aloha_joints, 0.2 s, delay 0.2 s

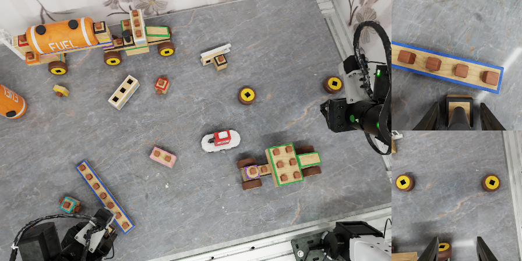R joints -11 72 55 -43 -3 -6, 309 -354 155, 50 -4 -87, -7 -100 0, 47. L joints 0 45 12 -36 23 46, 154 243 18, 34 -38 -86, -76 -66 -1, 51. Camera 162 7 759, 26 -6 -96, -22 -98 0
[0.003, 0.787, 0.209, -0.630, 0.402, 0.801, 0.55, -0.193, 1.257, 0.962, -0.748, -0.058, -0.100, 0.50]

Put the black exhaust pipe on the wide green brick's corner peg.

[0.003, 0.791, 0.209, -0.628, 0.400, 0.800, 0.00, -0.193, 1.257, 0.962, -0.748, -0.058, -0.100, 0.51]
